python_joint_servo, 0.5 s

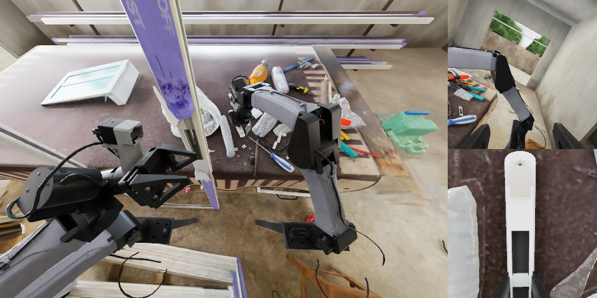R joints 29 143 125 -55 3 8, 485 -47 29, 27 10 -96, 34 -94 0, 20. L joints -32 36 18 40 48 -45, 134 83 329, 13 -96 23, -89 -1 46, 64. Camera 57 9 552, 46 2 -89, 3 -100 -1
right.servo_j([0.510, 2.500, 2.185, -0.961, 0.055, 0.145])
right.gripper.move(0.020)
left.servo_j([-0.560, 0.636, 0.319, 0.694, 0.846, -0.780])
left.gripper.move(0.064)

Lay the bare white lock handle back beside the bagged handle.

right.servo_j([0.509, 2.515, 2.183, -0.968, 0.067, 0.150])
right.gripper.move(0.000)
